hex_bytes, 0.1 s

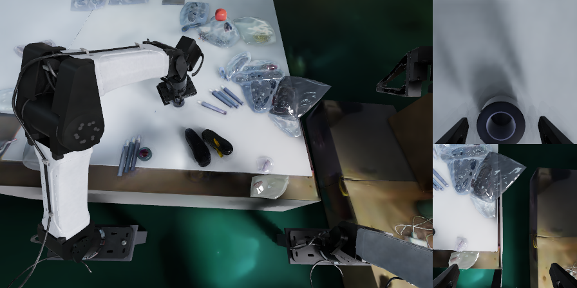R 351 233 231, 0 88 47, 100 1 -2, 95. L -136 514 446, -18 91 37, 90 0 43, 72. Camera 548, 1 90 44, 100 -2 0

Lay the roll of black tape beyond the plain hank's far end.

80080080080080080000080480081B8008008003AF
